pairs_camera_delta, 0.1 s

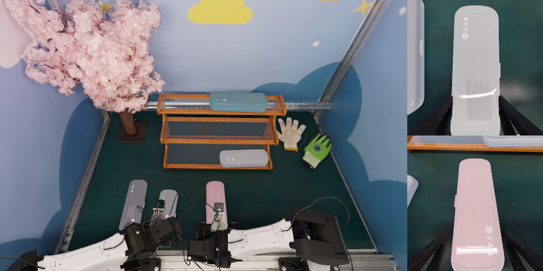R 50 331 814, 0 -10 100, 100 1 0, 92. L -155 350 817, 4 16 99, 100 6 -5, 70. Camera 877, 2 -63 -78

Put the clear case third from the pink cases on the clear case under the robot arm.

R: position x=+0 y=+0 z=+0 grip=+1 | L: rotation rx=+0.1 ry=+0.1 rz=-0.1 grip=-40
